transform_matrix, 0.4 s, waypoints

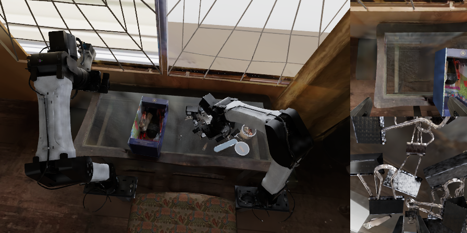R 251 -108 25, 0 1 -100, 54 -84 0, 17. L 279 355 310, 48 1 -88, -1 -100 -2, 95. Camera -141 46 867, 50 3 -87, 8 -100 2
right matrix: 0.843 0.538 0.000 0.251 0.538 -0.843 0.005 -0.108 0.003 -0.005 -1.000 0.025; gripper: 0.017
left matrix: 0.879 -0.005 0.477 0.279 -0.012 -1.000 0.011 0.355 0.477 -0.016 -0.879 0.310; gripper: 0.095

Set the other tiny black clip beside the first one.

right matrix: 0.843 0.537 0.000 0.251 0.537 -0.843 0.006 -0.108 0.003 -0.005 -1.000 0.025; gripper: 0.002
left matrix: 0.879 -0.006 0.477 0.279 -0.012 -1.000 0.011 0.355 0.477 -0.015 -0.879 0.310
